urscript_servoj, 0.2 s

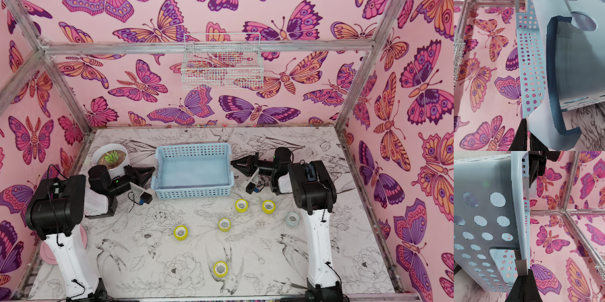R joints 7 140 73 66 -72 -91, 476 -83 83, 19 98 0, 0 0 100, 3. L joints 8 119 45 58 57 104, 450 223 85, 63 -76 -15, -9 12 -99, 5. Camera -125 -51 892, 63 -1 -77, -2 -100 0
servoj([0.1224, 2.4502, 1.2813, 1.1483, -1.2544, -1.5944]) # right
rq_move(246) # right
servoj([0.1311, 2.0801, 0.7889, 1.0194, 0.9945, 1.8176]) # left
rq_move(240) # left

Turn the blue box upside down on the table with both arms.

servoj([0.1365, 2.4426, 1.2701, 1.1372, -1.2404, -1.5848]) # right
rq_move(255) # right
servoj([0.1151, 2.0704, 0.7878, 1.0005, 0.9996, 1.7941]) # left
rq_move(255) # left
